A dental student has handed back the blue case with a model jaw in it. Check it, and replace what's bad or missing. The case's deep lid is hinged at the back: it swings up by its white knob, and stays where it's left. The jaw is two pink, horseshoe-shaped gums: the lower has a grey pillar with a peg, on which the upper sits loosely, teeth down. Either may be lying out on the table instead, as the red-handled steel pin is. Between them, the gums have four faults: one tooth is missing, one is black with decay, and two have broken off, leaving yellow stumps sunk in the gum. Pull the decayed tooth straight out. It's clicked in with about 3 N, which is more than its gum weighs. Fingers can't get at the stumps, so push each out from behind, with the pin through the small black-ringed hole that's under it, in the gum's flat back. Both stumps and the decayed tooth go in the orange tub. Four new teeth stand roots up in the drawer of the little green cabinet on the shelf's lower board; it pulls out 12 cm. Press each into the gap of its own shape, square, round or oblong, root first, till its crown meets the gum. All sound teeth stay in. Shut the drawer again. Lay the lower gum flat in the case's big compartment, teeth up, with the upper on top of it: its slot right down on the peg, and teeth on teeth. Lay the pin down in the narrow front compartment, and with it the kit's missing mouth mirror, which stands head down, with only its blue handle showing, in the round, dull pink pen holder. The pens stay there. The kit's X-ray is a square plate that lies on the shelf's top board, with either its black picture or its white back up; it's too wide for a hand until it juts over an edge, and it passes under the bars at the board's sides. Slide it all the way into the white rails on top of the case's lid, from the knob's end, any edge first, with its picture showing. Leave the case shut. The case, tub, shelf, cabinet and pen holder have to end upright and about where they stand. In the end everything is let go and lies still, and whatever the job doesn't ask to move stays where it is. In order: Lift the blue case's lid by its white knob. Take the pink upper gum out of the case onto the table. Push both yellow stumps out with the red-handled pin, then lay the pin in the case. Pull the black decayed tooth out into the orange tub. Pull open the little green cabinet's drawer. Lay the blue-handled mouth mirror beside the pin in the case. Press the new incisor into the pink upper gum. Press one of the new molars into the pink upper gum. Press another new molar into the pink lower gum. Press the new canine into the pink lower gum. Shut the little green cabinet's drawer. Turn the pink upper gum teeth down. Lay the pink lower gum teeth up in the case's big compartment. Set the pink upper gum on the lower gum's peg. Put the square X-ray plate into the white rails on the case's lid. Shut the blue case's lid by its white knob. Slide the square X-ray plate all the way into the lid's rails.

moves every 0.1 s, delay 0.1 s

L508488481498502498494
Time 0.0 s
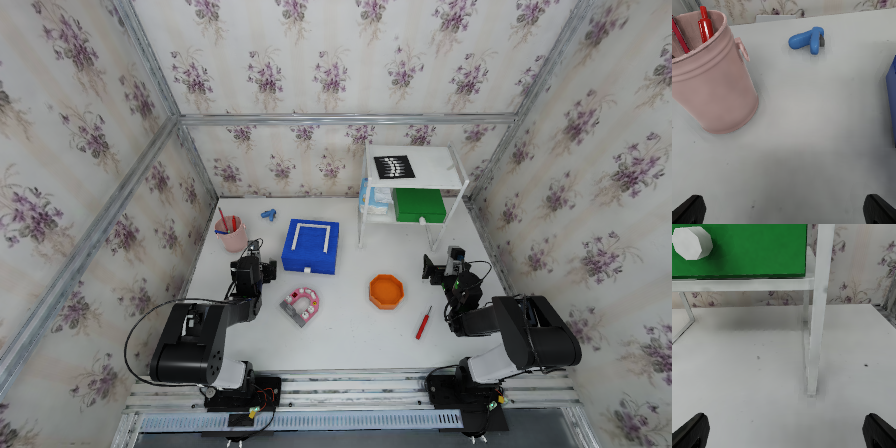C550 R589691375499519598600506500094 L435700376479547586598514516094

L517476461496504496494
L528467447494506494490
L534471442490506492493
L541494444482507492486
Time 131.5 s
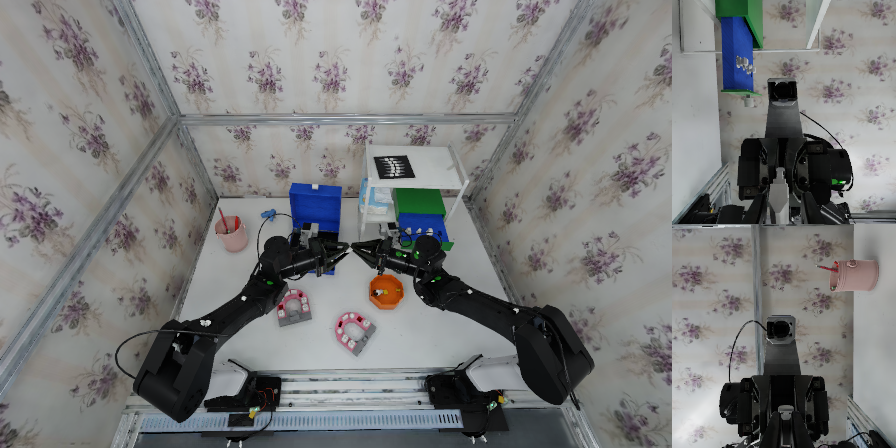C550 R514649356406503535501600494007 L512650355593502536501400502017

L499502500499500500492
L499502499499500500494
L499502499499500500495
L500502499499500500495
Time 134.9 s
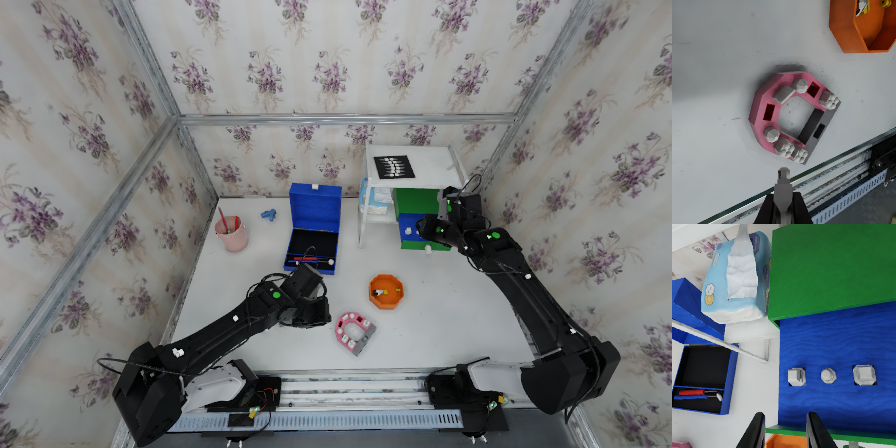C550 R569654377489571569597523492026 L503693321539592507592461491010

R537528507492500471500 L506509506499521538500
R527528507495500479500 L506507506498520536500
R518518504497500488500 L501509504497517531500
R513511503498501493500 L496512502496514526500
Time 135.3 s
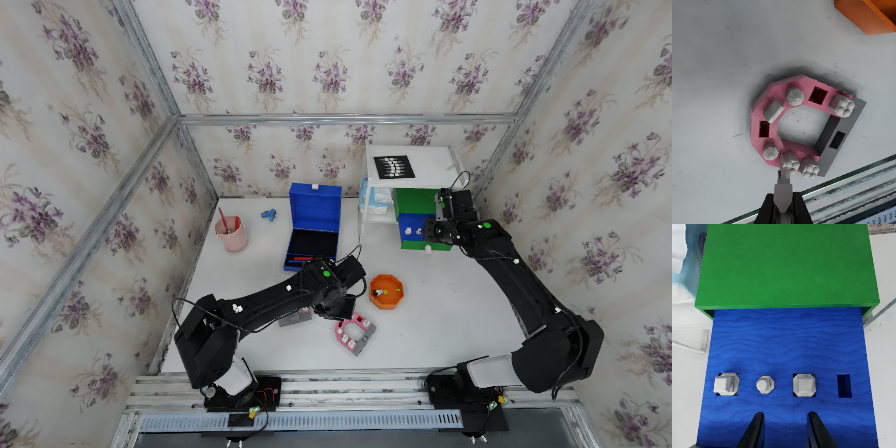C550 R575662378502576565600503494026 L512695325514599502595488470010

R510503503500502496500 L487523498496508520500
R508501501500502497500 L484531495496505515500
R507501501 L484524495497502511500
R507502500 L486517495497500508500
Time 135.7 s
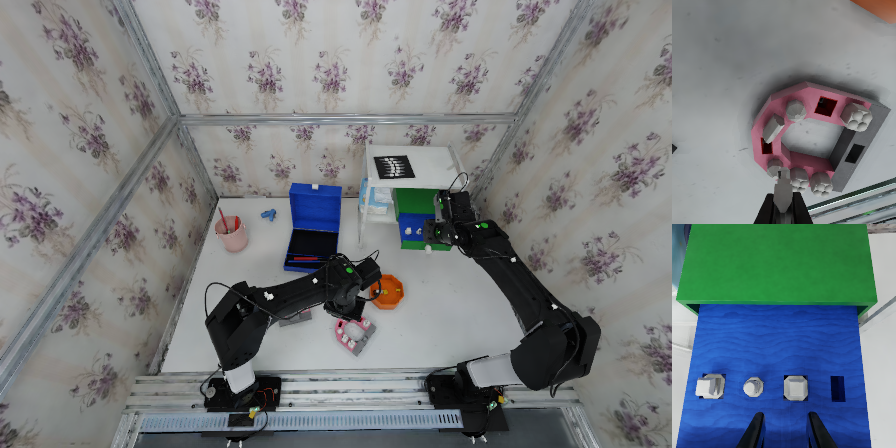C550 R575663379503576565600502494026 L511701325504600500594497465010

R506502500 L490509497498500506500
R504502500 L490506497498499506500
R502502500 L489506496498499506500
L488506495497499506500
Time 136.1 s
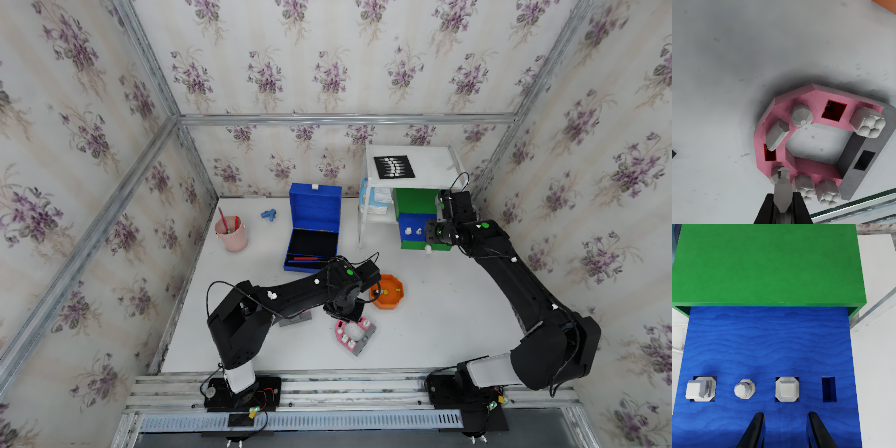C550 R577663379505576565600500492026 L511702326504600501593497465010

L489506495497499506500
L491505495497499505500
L494503496498499504500
L496501498
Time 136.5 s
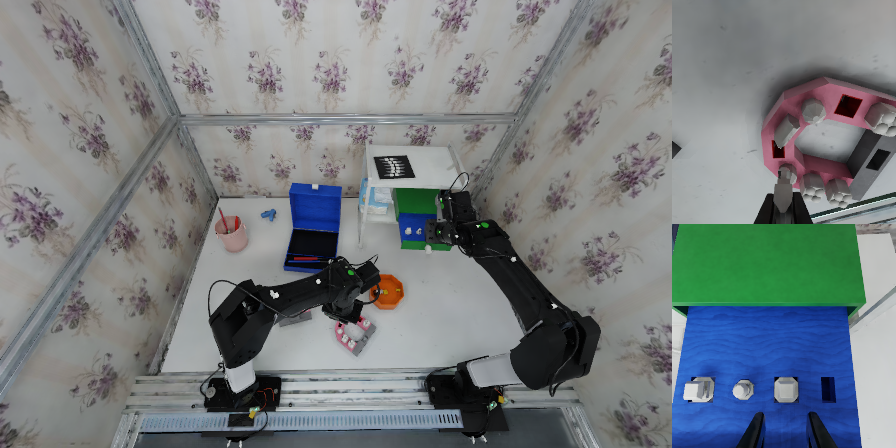C550 R577663379505576565600500492026 L509703325499600499594500465010

L498500499
hold
hold
hold
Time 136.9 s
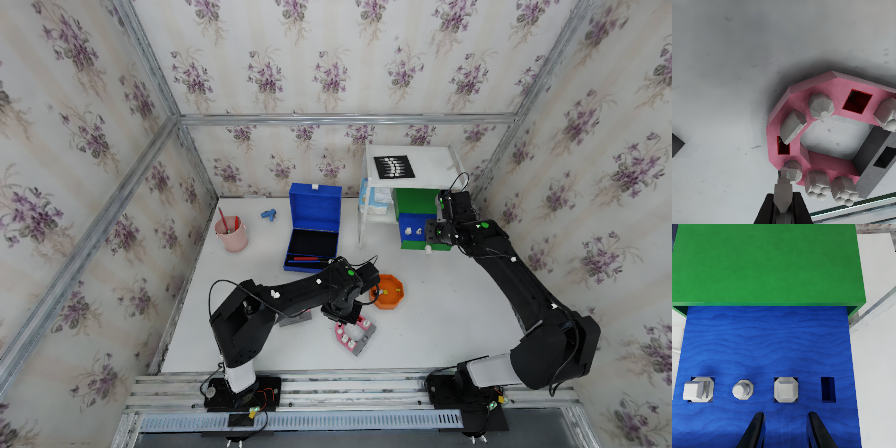C550 R577663379505576565600500492026 L508703324498600499594501465010

R500507505 L501505502501500498500
R500513510 L501511504502499498500
R500516513 L502514504502500497500
R499513514 L505513504502500497500
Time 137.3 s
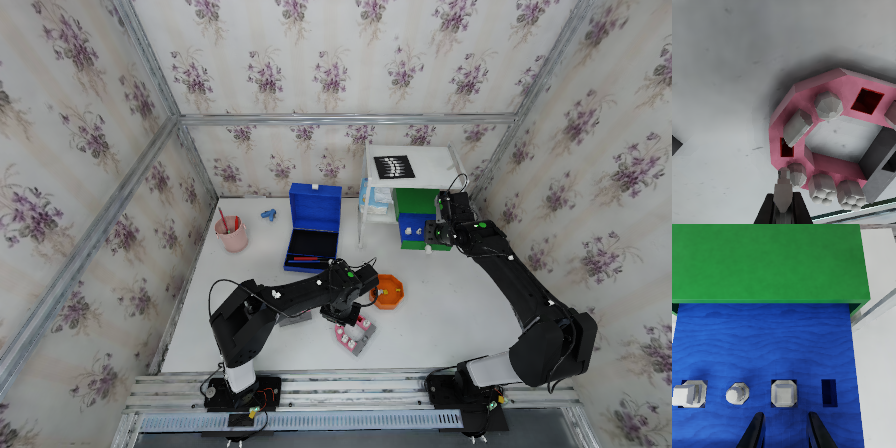C550 R578668381506578562600499491026 L507707324497600498594502465010

R499506512503499501500 L507508505502500496500
R498501511504499501500 L507504505502500497500
R497498508503499502500 L506501505502500497500
R497498506502499502500 L505500504
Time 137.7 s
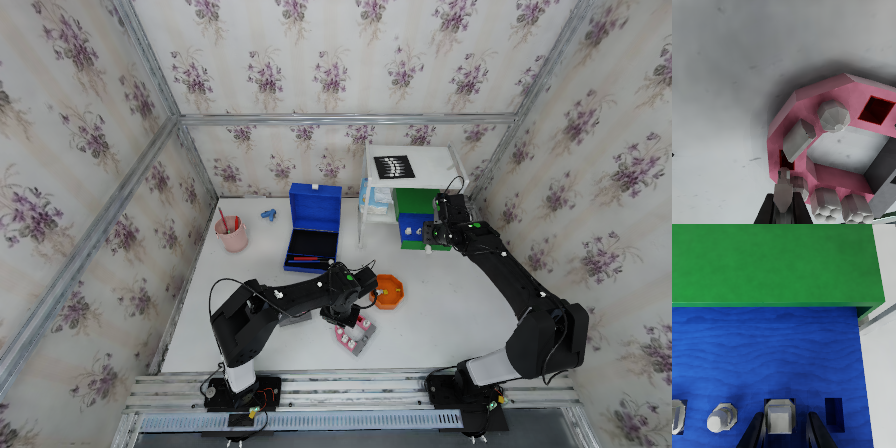C550 R578670383507577563600499491026 L508708324498600499594501465010

R497498504 L504500503
R497498503 L504500503
R496498502 L503500502
R496498502 L502500502
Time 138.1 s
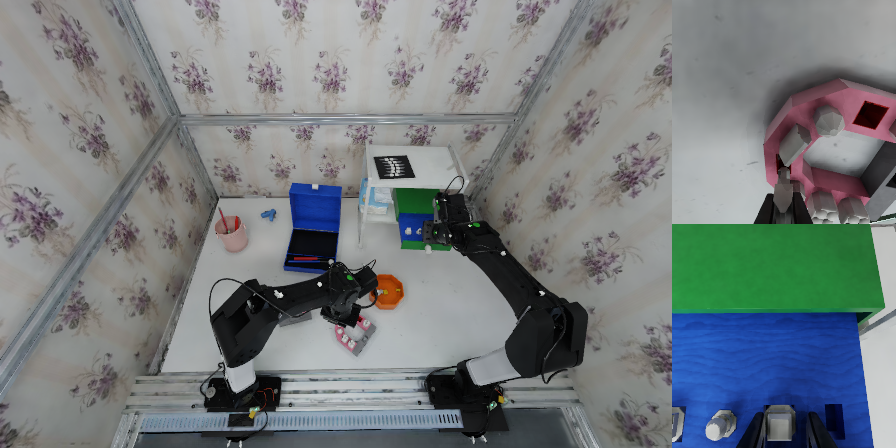C550 R578670384507577564600499491026 L509708325500600500594500465010

R497498502
R497498501
R498498501501499500495
R499498501501499500495
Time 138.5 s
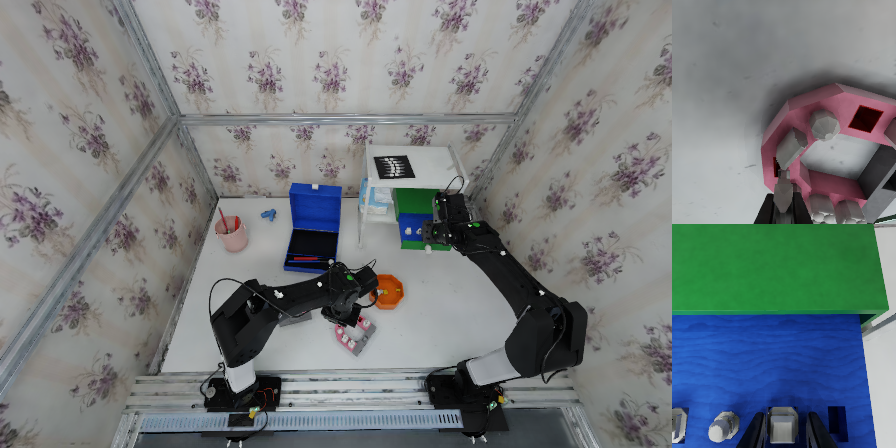C550 R578670384506577564600500491024 L509708325500600500594500465010

R499498501501500500491
R499498500501500500491
R500499500500500500492
R500499500500500500494
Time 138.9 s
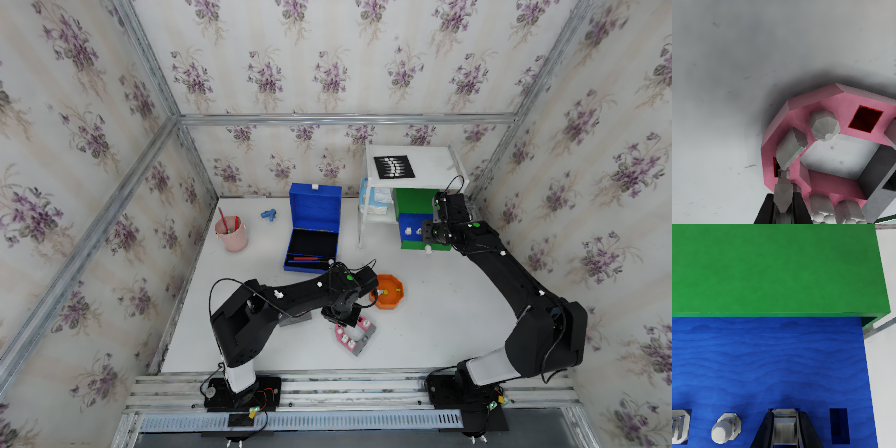C550 R577670384505576564600500492013 L509708325500600500594500465010

R500499500500500500494
R500499500500500500495
R500499500500500500495
R500496500500500500506
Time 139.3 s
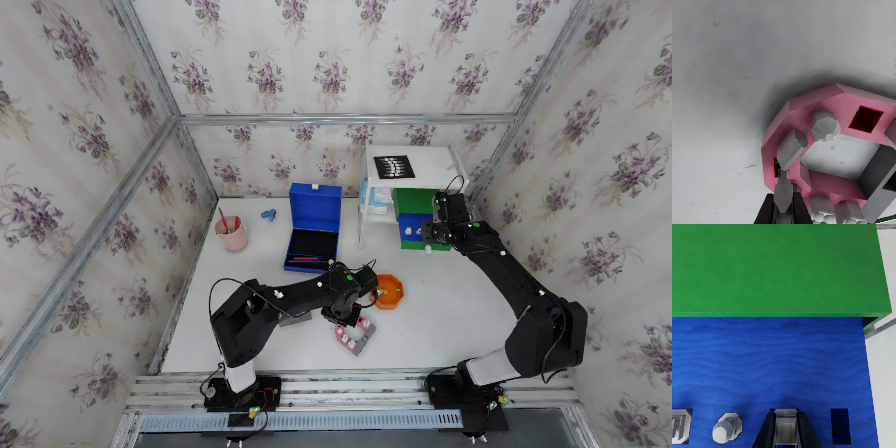C550 R577670384505576564600501492013 L509708325500600500594500465010

R500492500
R500489500
R500486500
R500484498
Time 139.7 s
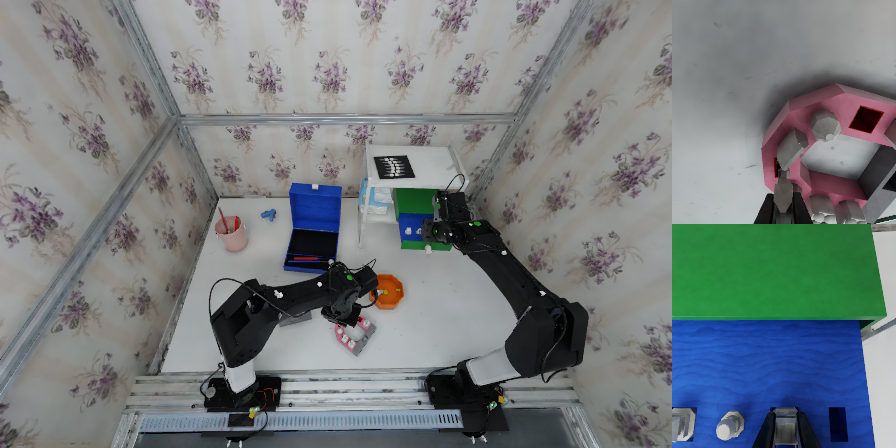C550 R577667384505576565600501492013 L509708325500600500594500465010

R500482496
R500486496
R500487494
R500489493
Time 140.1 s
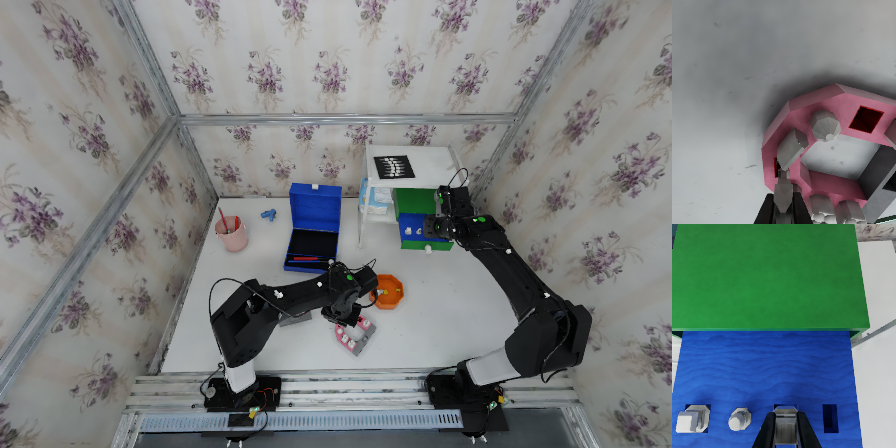C550 R577663384505576565600501492013 L509708325500600500594500465010

R500487493
R501487494
R501487493
R501487493
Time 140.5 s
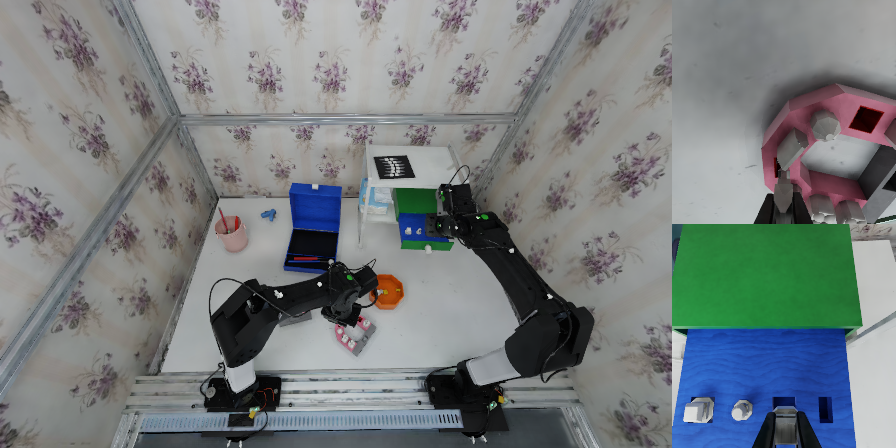C550 R578660383505577564600500492013 L509708325500600500594500465010

R501486493
R500487494
R500489495
R500491496
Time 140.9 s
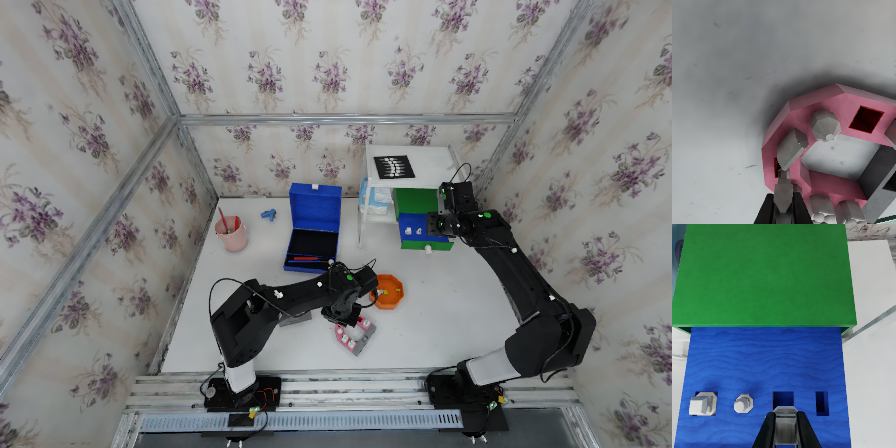C550 R578659382505577564600500492013 L509708325500600500594500465010

R500492496
R500492497
R500492497
R500493498
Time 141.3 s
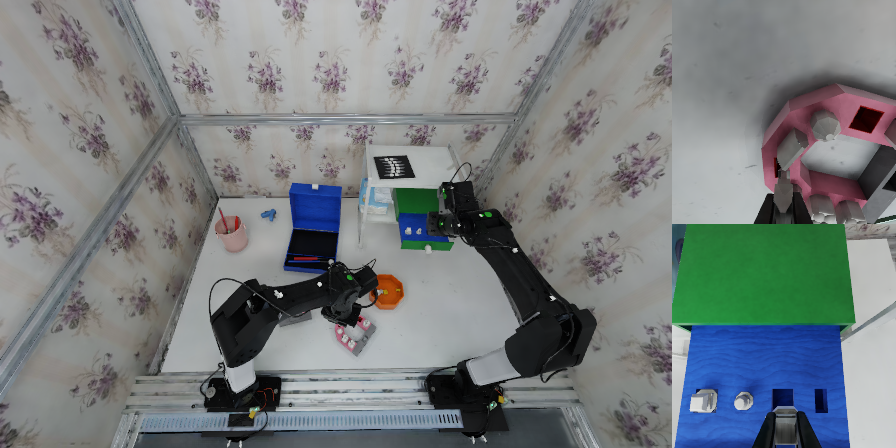C550 R578658382505577563600500492013 L509708325500600500594500465010

R500494498
R501496499
R501499500
hold
